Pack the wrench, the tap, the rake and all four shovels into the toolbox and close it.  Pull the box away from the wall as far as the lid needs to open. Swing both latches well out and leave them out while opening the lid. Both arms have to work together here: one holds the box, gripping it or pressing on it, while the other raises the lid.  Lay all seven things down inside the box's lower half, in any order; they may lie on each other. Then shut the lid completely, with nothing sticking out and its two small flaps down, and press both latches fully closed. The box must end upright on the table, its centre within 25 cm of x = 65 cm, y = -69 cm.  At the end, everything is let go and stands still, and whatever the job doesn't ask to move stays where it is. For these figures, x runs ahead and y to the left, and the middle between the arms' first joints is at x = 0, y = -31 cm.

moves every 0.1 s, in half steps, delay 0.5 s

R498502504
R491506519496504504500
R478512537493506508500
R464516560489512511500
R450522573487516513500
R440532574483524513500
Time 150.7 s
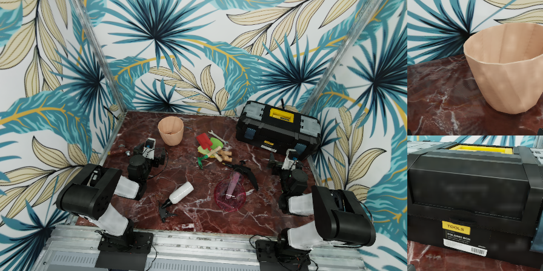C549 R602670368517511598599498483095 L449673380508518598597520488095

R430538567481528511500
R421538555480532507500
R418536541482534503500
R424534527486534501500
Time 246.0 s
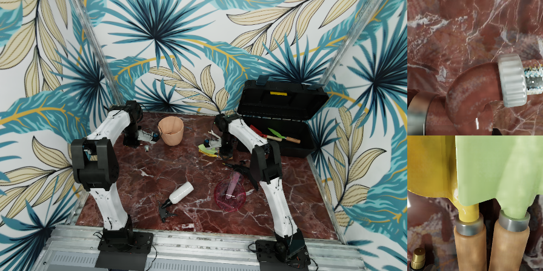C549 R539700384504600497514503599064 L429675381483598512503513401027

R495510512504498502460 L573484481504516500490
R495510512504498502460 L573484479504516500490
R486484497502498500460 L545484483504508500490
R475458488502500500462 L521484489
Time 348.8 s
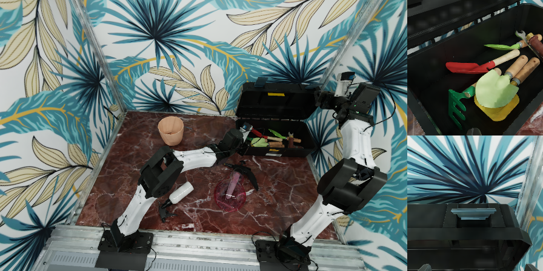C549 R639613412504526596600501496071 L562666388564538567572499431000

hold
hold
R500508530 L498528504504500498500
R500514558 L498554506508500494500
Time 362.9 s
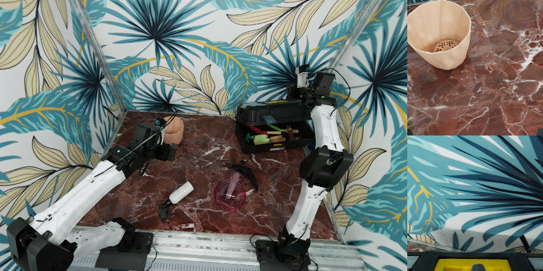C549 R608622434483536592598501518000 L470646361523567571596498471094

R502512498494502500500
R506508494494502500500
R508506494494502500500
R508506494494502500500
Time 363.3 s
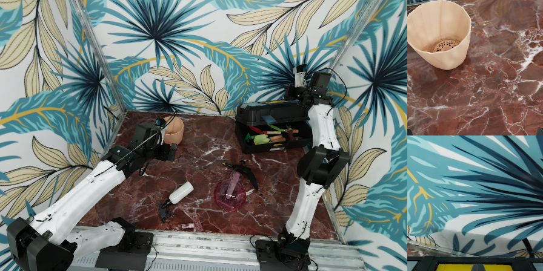C549 R607623437483537591598501517000 L470646361523567571596498471094

R508508494494502500500
R506510494494502500500
R506508496
R506504496
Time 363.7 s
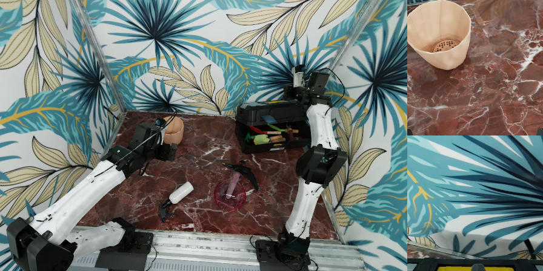C549 R607624437483537591598501517000 L470646361523567571596498471094

R506500498
R504498500
hold
hold
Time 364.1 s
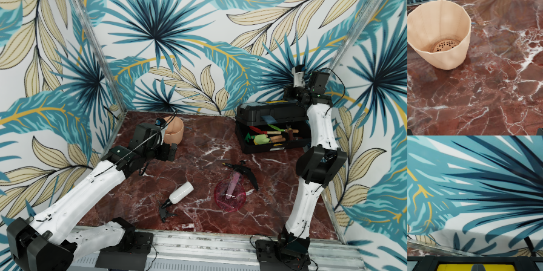C549 R607625436484540590599502517000 L470646361523567571596498471094

hold
hold
R503518492496500498500
R505540484490500497500
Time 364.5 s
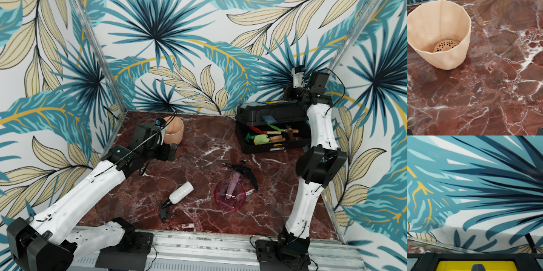C549 R607625436484540590599502517000 L470646361523567571596498471094

R504560474482500497500
R504548464484500495500
R505524454486500493500
R507536449480500493500
R511550445474500494500
R512562439470500494500
R514568429466500496500
R513570425466500496500
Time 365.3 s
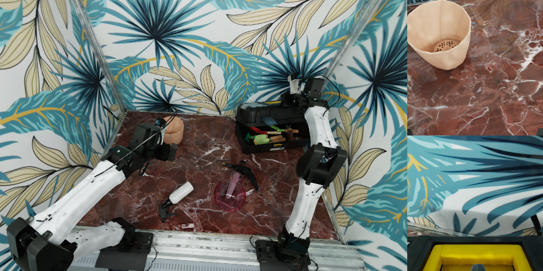C549 R607636434484549586599502517000 L470646361523567571596498471094

R513566423472502498500
R515560421480502497500
R513550427488502499500
R512536439
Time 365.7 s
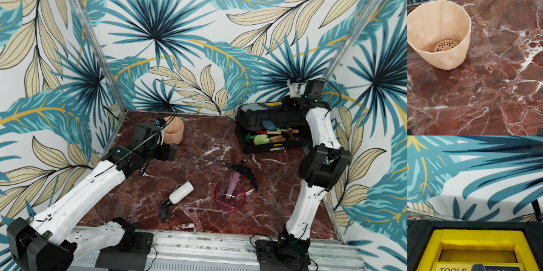C549 R608641428484556582598501518000 L470646361523567571596498471094

R511524451504500498500
R507514459510498497500
R507520459508498498500
R506534462
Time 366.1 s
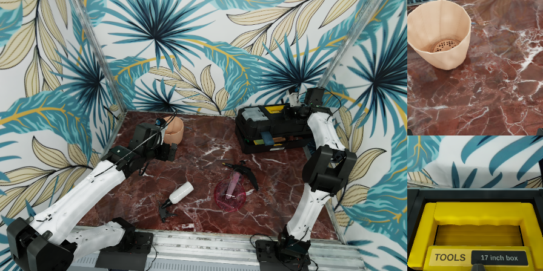C549 R610652418486566574599503517000 L470646361523567571596498471094

R502534468
R500534470494498502500
R511504455494502504500
R518474439498506506500
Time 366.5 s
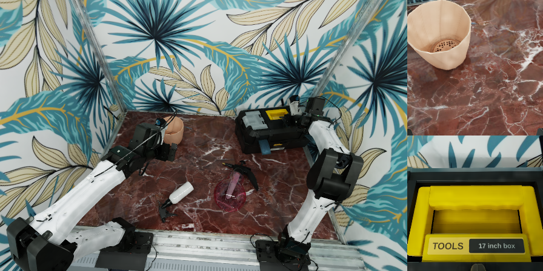C549 R611655413487563577599501516000 L470646361523567571596498471094

R539468423500514506500
R553464421504518506500
R552462433510518503500
R554468440512518503500
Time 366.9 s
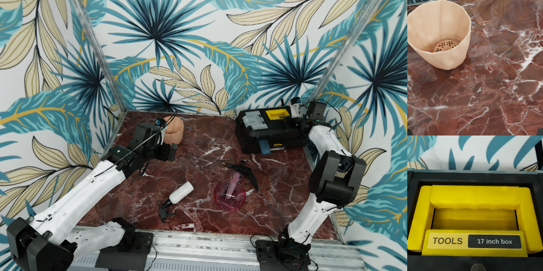C549 R611655412486558580599499517000 L470646361523567571596498471094

R559476444512518501500
R561478448514520501500
R565482454514518501500
R560482460514514499500
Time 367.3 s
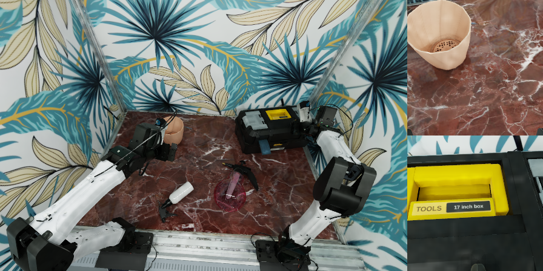C549 R621653401494559580600501507000 L470646361523567571596498471094

R552482469514510499500
R538484474514504499500
R527482480512500499500
R519484485512498499500
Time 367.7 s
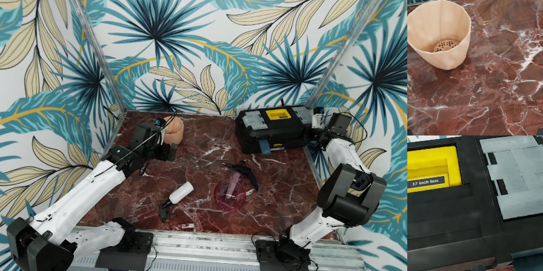C549 R632654393503558581600502495000 L470646361523567571596498471094

R513486489510498499500
R507490492510496499500
R505496492508496500500
R505500492506496500500
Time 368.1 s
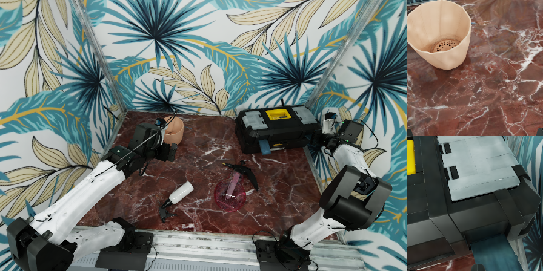C549 R642655389509556582599502487000 L470646361523567571596498471094

R505502492504496500500
R505506492
R502506494504496500500
R498506496504494500500
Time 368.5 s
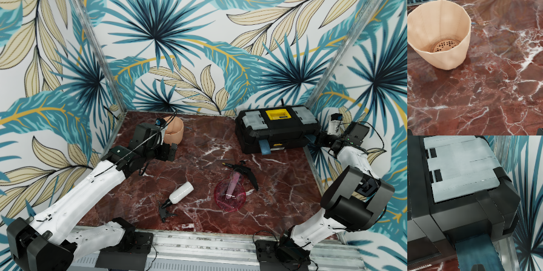C549 R646654388511554584599502486000 L470646361523567571596498471094

R494506498504494500500
R492508499502494502500
R492508497
R492510497
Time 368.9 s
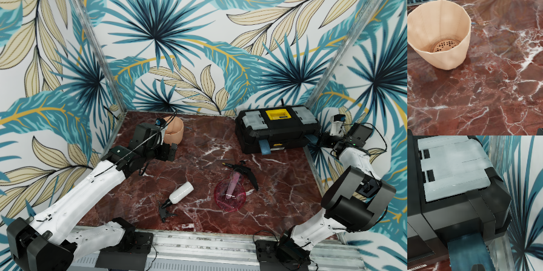C549 R648654387512553584599501485000 L470646361523567571596498471094

R494508496
R496502498
hold
hold
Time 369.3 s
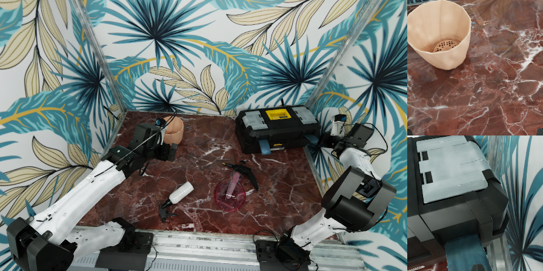C549 R648653387512552585599501486000 L470646361523567571596498471094

hold
hold
hold
R498528504504500498500
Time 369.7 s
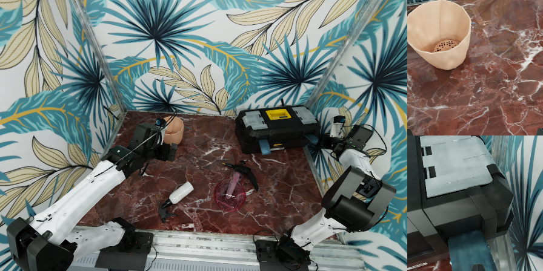C549 R647655387510552585599502487000 L470646361523567571596498471094

R499556510506498498500
R499572510508498500500
R501564512510498499500
R501544512512498497500
R500540508510500497500
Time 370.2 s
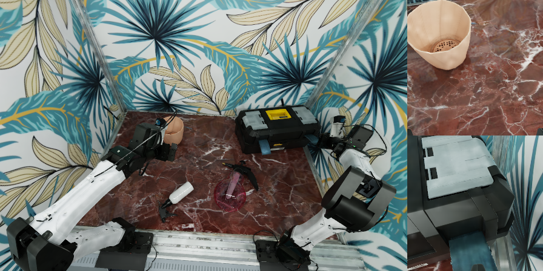C549 R647655387510551585599502488000 L470646361523567571596498471094

R501550510
R499562510
R495566516494502506500
R493564520494502506500
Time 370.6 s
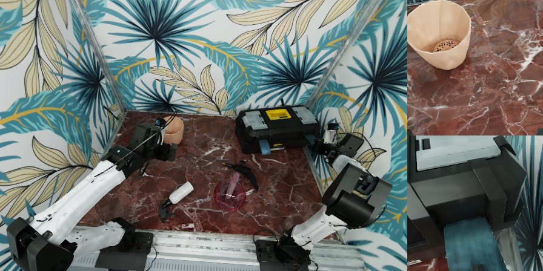C549 R647666387509548587599501489000 L470646361523567571596498471094

R492558529494504504500
R486552537494504504500
R485540543494504504500
R485526547494504504500
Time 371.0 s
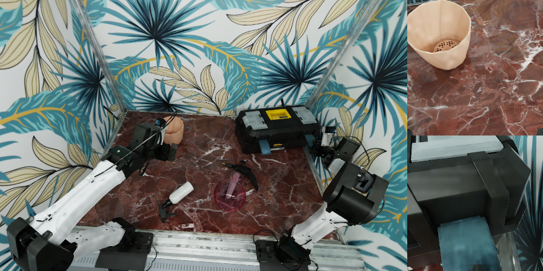C549 R648671389509544589599499490000 L470646361523567571596498471094

R487510551
R487502553
R489496541
R488494531
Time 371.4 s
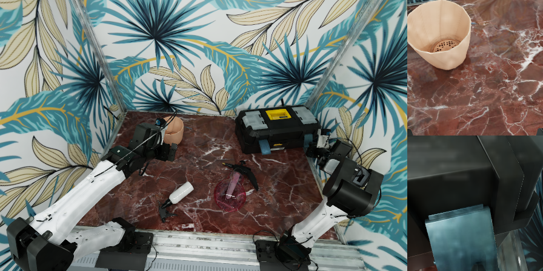C549 R647678392509546588599501490000 L470646361523567571596498471094

R494492494
R500488462
R499488460
R495462444500496500500
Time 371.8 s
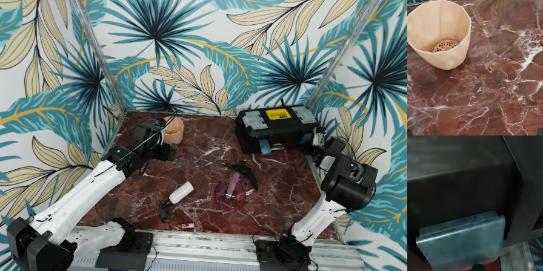C549 R647680397510547588599501488000 L470646361523567571596498471094

R494432438502494496500
R462398438500488496500
R438380446496482498500
R407386456494478500500
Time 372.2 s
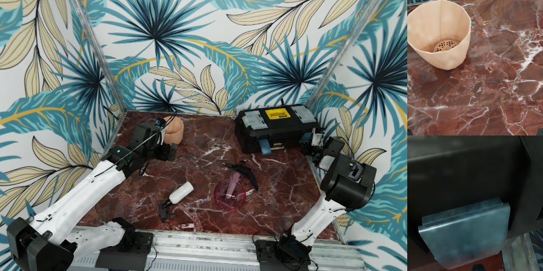C549 R646683394509550586599503488000 L470646361523567571596498471094

R387404457490476505500
R380442467488480505500
R380472475488484507500
R390496477490488507500
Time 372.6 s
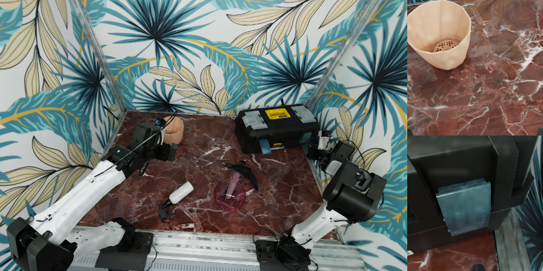C549 R645670385508547588600500491000 L470646361523567571596498471094

R425512479488496505500
R433508480490500505500
R431498484494502502500
R415494481496500502500
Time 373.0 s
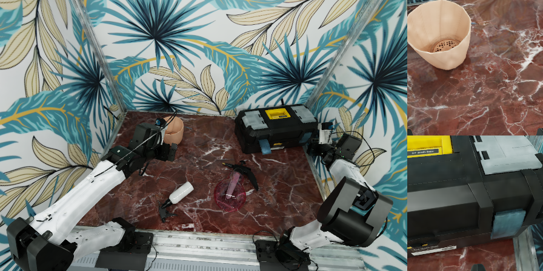C549 R628655381498547588600499503000 L470646361523567571596498471094

R435492484
R439490486496504500500
R441494486496506500500
R431498484496504500500
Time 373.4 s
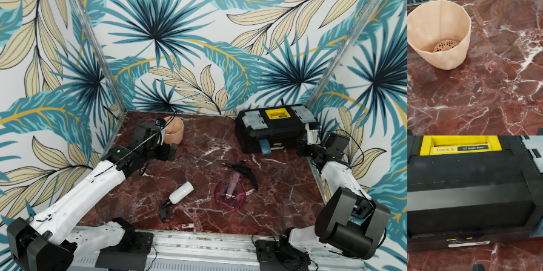C549 R615657379492550586600501508000 L470646361523567571596498471094

R439498484
R455496487496506500500
R467496488496506500500
R475496488496506500500
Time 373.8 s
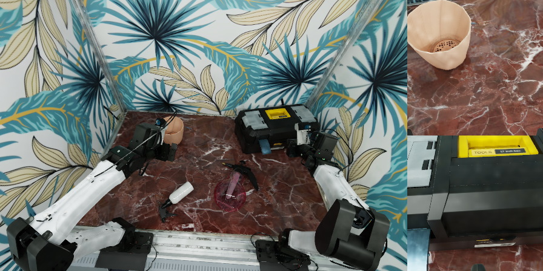C549 R603655378489550586599501512000 L470646361523567571596498471094

R479498487496506500500
R481498487498506500500
R483498489498506500500
R483498489498506500500
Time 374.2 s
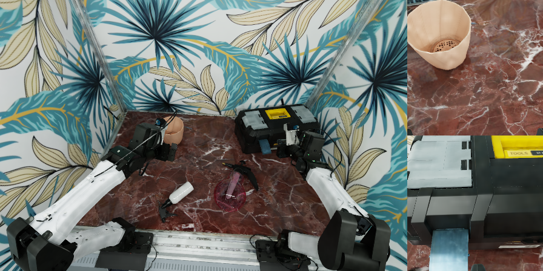C549 R593655377487550585599501515000 L470646361523567571596498471094

R483494491
R483494491
R491494491
R498496492498506500500
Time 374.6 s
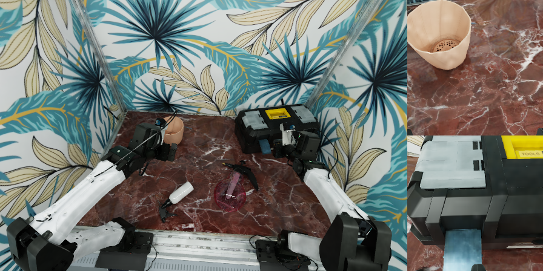C549 R589655376487551585599501515000 L470646361523567571596498471094

R501496492498506500500
R501496492
R501496492
R500496492
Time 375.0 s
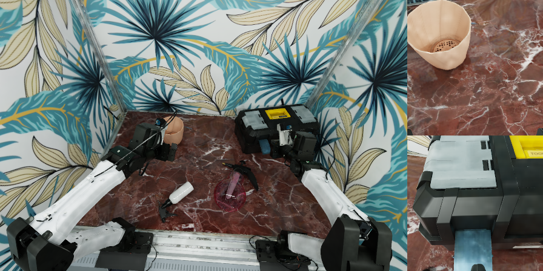C549 R586655376486551585599501516000 L470646361523567571596498471094

R500496494
R500498496
hold
hold
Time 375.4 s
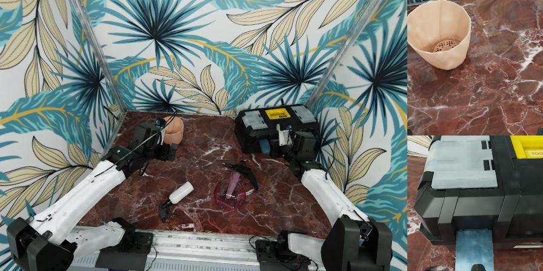C549 R586655376487551585599501515000 L470646361523567571596498471094

hold
hold
hold
R496526506504500500500
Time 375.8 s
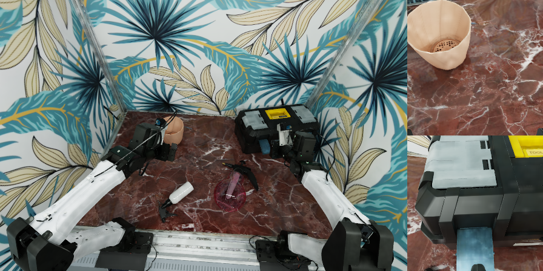C549 R586654375488552585599501513000 L470646361523567571596498471094

R495554512506502500500
R493574518508504500500
R496574528510504499500
R500550532514504501500
R504530534518504501500
R504518534520502501500
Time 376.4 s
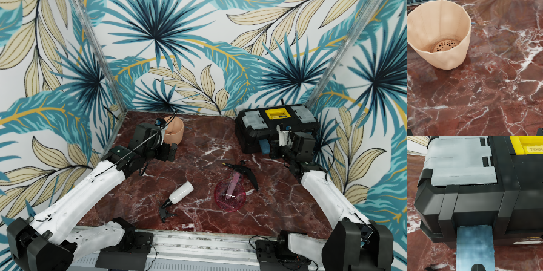C549 R585658374488552585599501513000 L470646361523567571596498471094

R502524532516502499500
R500532534510502499500
R498534536508502500500
R497530540506502500500
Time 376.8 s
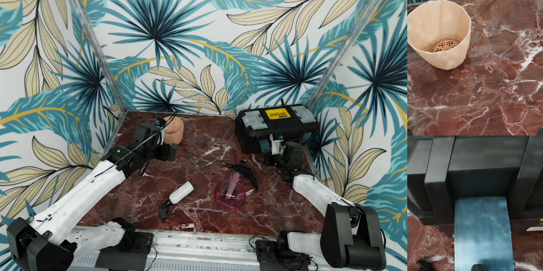C549 R584672375489553584599502512000 L470646361523567571596498471094

R497526544
R495514548
R495502554
R494488559508500500500
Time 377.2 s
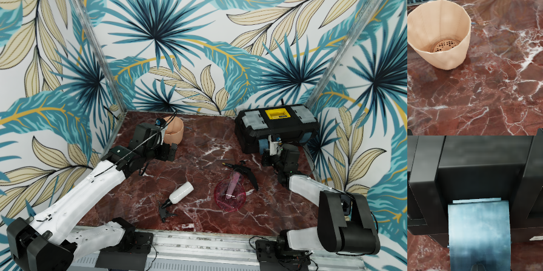C549 R584676379489549587599502512000 L470646361523567571596498471094

R494482559510500499500
R497480546510500499500
R498478536510500499500
R508476498508500500500
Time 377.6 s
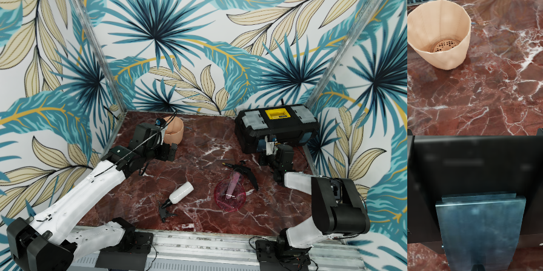C549 R583682384490550586599502511000 L470646361523567571596498471094

R512474467508500500500
R512474467508500500500
R519468453
R529464448502500498500
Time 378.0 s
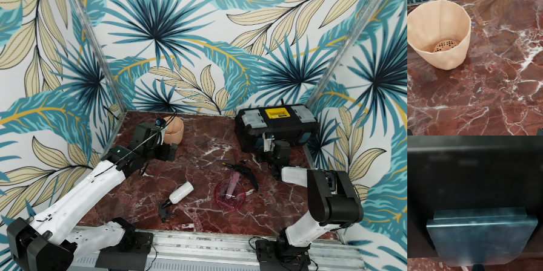C549 R582683388489551586599502512000 L470646361523567571596498471094

R525478454
R536450462
R546434465494492500500
R565414456494492500540
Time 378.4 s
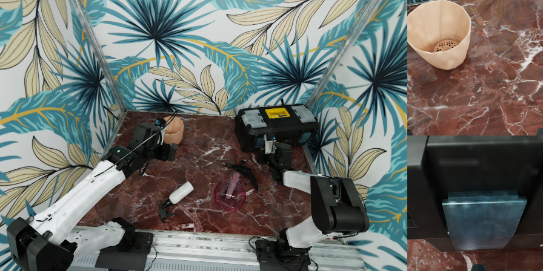C549 R583679383490548587599501511000 L470646361523567571596498471094

R571396455500490500540
R571412445498486500540
R570436437494482502540
R570446432492480504540
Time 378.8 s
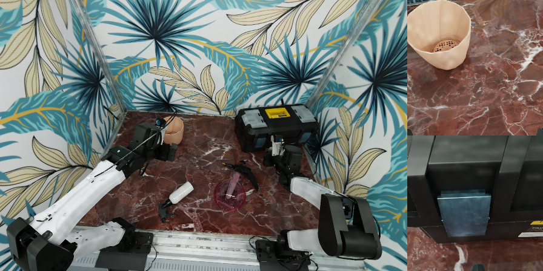C549 R590672375492548587600501509000 L470646361523567571596498471094

R568442432494478504529
R554440436498476504513
R543442443500476504505
R514470465500476506500
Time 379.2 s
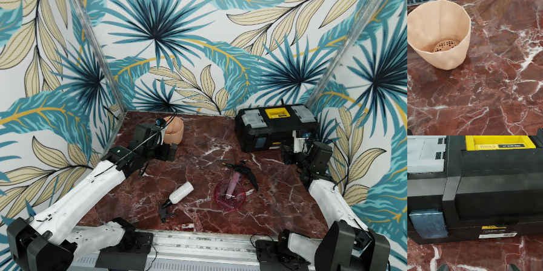C549 R606653369495544590600499506065 L470646361523567571596498471094

R493494482499478508500
R480508493499482508500
R484504499500486506500
R490498501502490504500
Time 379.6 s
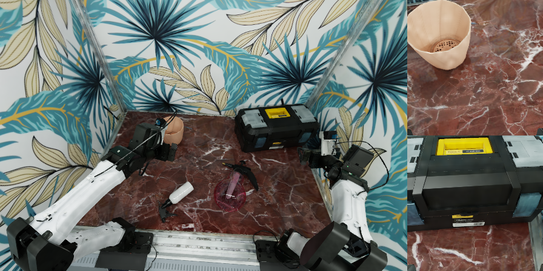C549 R622642358495545589600498507094 L470646361523567571596498471094

R494498502502492504500
R496496502500494502500
R498496502
R502494502
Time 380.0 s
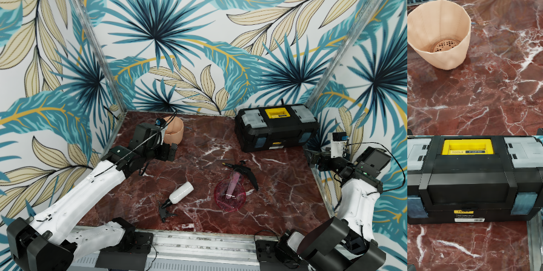C549 R622642356489545588599500512094 L470646361523567571596498471094

R502496500
hold
hold
hold
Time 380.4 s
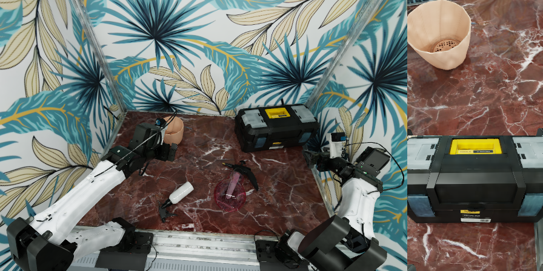C549 R620642356484545588599502516094 L470646361523567571596498471094

hold
hold
hold
hold
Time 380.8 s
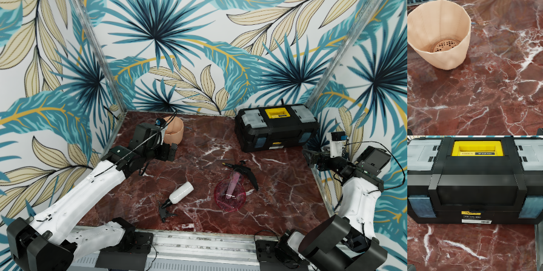C549 R620642356484545588599502517094 L470646361523567571596498471094

hold
hold
hold
hold
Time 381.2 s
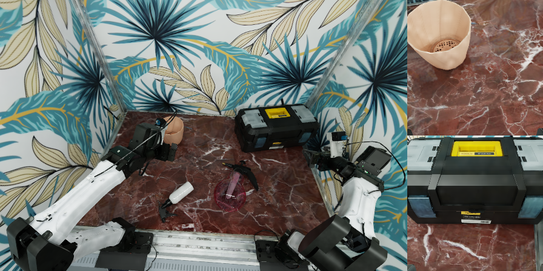C549 R620641356484545588599502517094 L470646361523567571596498471094

hold
hold
hold
hold
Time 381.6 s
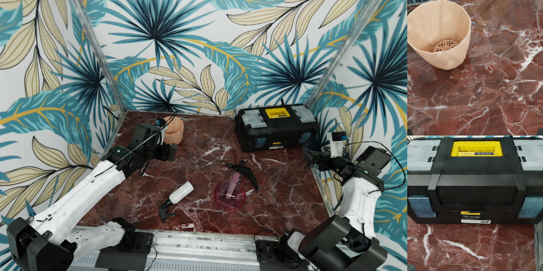C549 R620641356484545588599502517094 L470646361523567571596498471094

done
